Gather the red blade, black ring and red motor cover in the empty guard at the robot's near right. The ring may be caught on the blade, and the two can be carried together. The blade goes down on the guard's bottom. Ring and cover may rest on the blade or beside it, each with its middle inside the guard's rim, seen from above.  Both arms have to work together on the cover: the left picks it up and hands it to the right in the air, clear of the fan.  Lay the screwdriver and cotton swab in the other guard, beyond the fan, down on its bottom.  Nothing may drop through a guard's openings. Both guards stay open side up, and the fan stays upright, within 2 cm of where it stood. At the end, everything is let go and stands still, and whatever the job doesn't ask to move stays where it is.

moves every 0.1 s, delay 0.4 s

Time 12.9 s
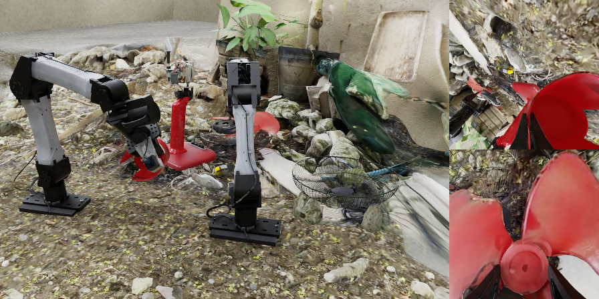C523 R519615585518591537592497461057 L452608493544576548417555489005

R531479467503510498490 L524493505486496481496
R527483467502509498490 L523493504486496482496
R529483465501509498490 L525491505486496480496
R529484464501509498490 L527490505485496479496
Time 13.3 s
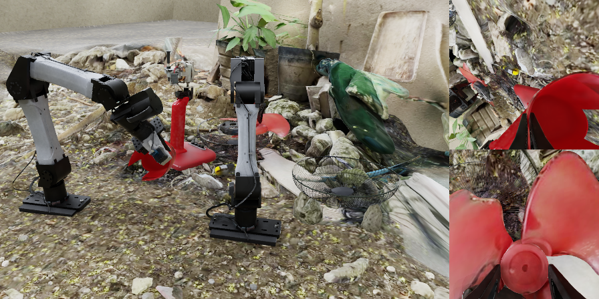C523 R527613576523591534588496454057 L456607496551574544425564480005

R526486466501509498490 L524490505486496480496
R527487462501509498490 L526488506485496479496
R527487461501510498490 L527487507485496478496
R525489464500509498490 L525487506486496479496
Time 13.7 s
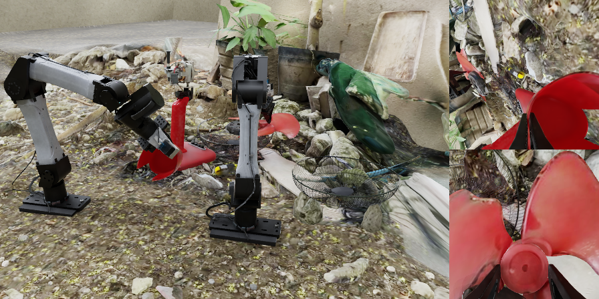C523 R534610567526591533584495446057 L461607499558571540436570470005

R526488463500509497490 L526485507486496478496
R526490460500509498490 L527484507485496476496
R523492461499508498490 L525485508486496478496
R524491460499508498490 L526485509486496477496
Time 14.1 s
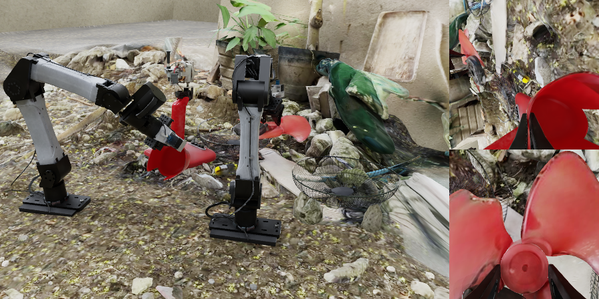C523 R542608557530590530579494439057 L466606503565566537448575459005

R524491459499508497490 L528484509486497476496
R521494461498507498490 L526486508487497478496
R522494459498507498490 L526488510487497478496
R522493458498507498490 L527489510486497477496
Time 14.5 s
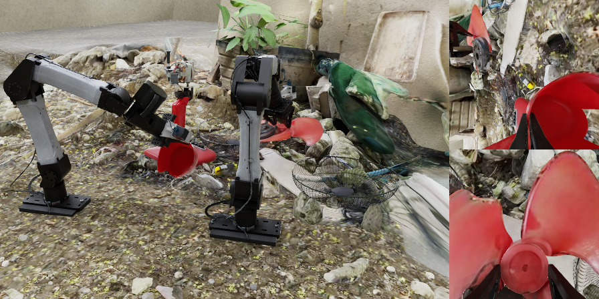C523 R549606547534590528572493431057 L470605507572559536463577448005

R520495461498506498490 L525489510487497478496
R520494460498507498490 L525488511487497477496
R520495459497507498490 L526485512487497476496
R518496461497506498490 L524485512488498477496
